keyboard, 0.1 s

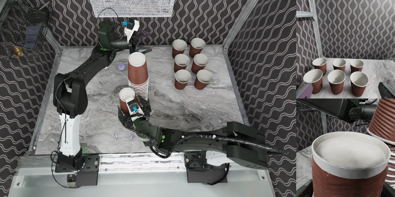R -77 601 265, -48 12 87, 88 -4 48, 89. L 4 531 538, 100 1 7, 7 -3 -100, 89. Camera 830, 0 90 43, 100 0 0

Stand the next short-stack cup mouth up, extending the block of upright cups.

-
